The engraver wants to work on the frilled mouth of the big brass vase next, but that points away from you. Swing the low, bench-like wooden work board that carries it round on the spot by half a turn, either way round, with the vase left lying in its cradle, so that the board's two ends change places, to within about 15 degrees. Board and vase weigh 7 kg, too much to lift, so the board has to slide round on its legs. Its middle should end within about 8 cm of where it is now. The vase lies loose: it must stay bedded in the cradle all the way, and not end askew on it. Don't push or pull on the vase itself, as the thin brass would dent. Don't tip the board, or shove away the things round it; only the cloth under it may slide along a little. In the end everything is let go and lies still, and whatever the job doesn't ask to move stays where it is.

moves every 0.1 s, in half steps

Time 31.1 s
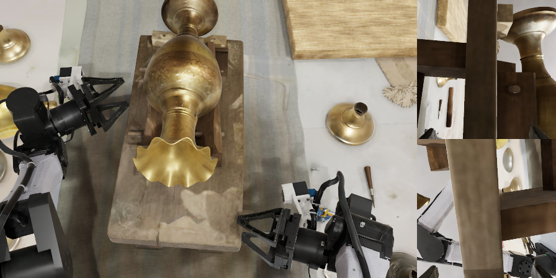C563 R519677301408518534514598485069 L463679372586502551498400507070

R544494509505524484500 L473508521
R531498507505516489500 L481506519
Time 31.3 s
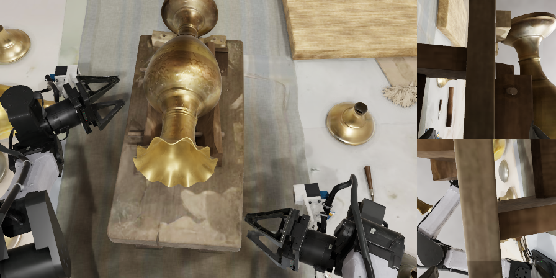C563 R522677301411521539516597484069 L461679373586502551498400507070

R525496506504514490500 L485506517
R523494505503514492500 L487506518
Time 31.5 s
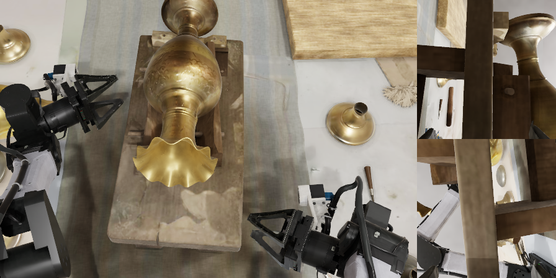C563 R523677301412523542518597484069 L460679373586502551498400507070

R523490505501514494500 L486508519
R523490505501514494500 L486508519
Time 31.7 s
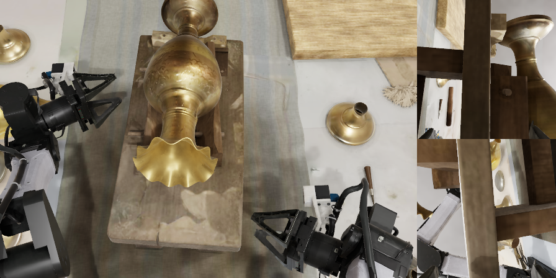C563 R525676302414524545519597484069 L459678373586502550498400507070

R522492506500512496500 L484508518
R520492505500512496500 L484508518
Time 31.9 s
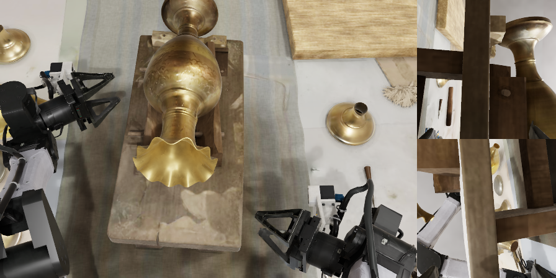C563 R527676302416525548519597484069 L458678374586502550498400507070

R518492504500510496500 L487508518
R512494503499508497500 L489510517
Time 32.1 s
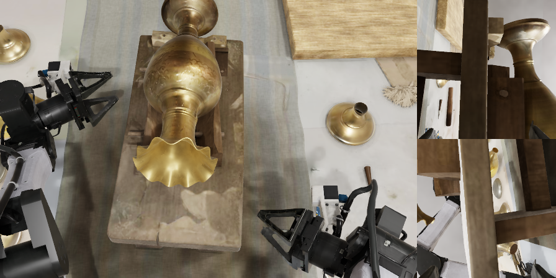C563 R528676302417526550520597484069 L458677374586502550498400507070

R509494501499506497500 L493512515
R504496500 L495514516
